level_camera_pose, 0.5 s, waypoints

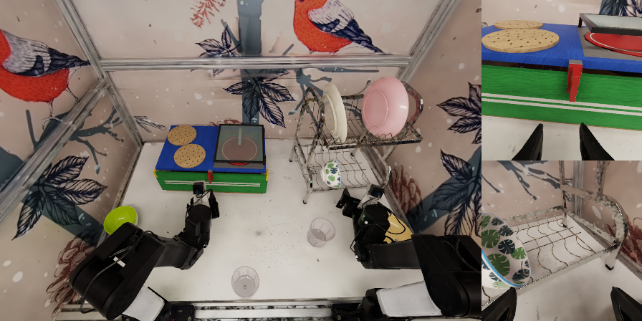R 423 687 402, 32 24 92, 94 7 -35, 90. L -133 677 412, -4 23 97, 100 -4 5, 35. Camera 797, -1 77 64, 100 1 0
R606672351532524592594507465090 L467669353496523597600496505035

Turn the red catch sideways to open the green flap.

L469664356502513599600502497036
